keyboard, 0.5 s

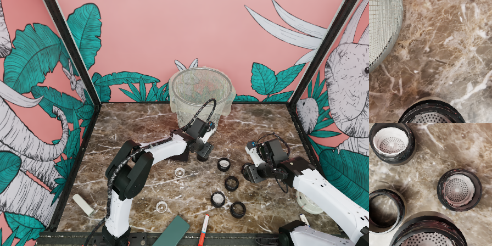R 275 766 385, -16 89 42, 94 1 35, 53. L 90 803 528, 38 81 44, 76 -1 -65, 67. Camera 890, 0 77 64, 100 0 0

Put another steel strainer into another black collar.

R> a97 r13 w76 i4 q11 j2 x41 L> a72 f9 s92 k3 e2 j3 x6
